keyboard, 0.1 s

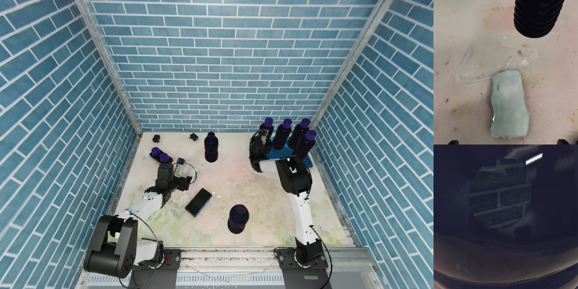R 298 793 720, 44 15 88, 90 -3 -44, 73. L -151 788 457, 30 63 71, 93 -2 -37, 72. Camera 882, 1 76 65, 100 -2 0

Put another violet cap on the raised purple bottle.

R> x40
